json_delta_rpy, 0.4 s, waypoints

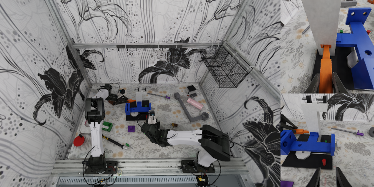R 279 -12 141, 94 7 -35, 7 -100 0, 29. L 482 175 78, 10 -87 -48, -100 -8 -6, 21. Camera -129 58 895, 64 0 -77, -1 -100 -1

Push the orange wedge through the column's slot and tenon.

{"right": {"position": {"x": 0.1, "y": -0.1, "z": 0.2}, "rotation": {"roll": 0.0, "pitch": 0.1, "yaw": 0.0}}, "left": {"position": {"x": 4.5, "y": -25.1, "z": 0.0}, "rotation": {"roll": 0.1, "pitch": 0.4, "yaw": -2.2}, "grip": 0.00}}
